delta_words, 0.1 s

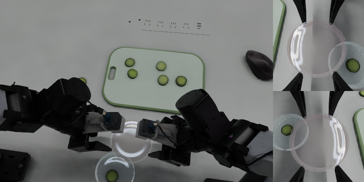R 38 673 190, -66 74 11, 15 -2 99, 55. L -77 673 205, 66 75 -9, -12 -1 -99, 54. Camera 723, -1 89 45, 100 1 0

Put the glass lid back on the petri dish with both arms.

R left 45 up 38 near 9 tipaway 3 cw 2 tipleft 10 close 1 L right 6 up 36 near 22 tipaway 1 tipright 9 close 1
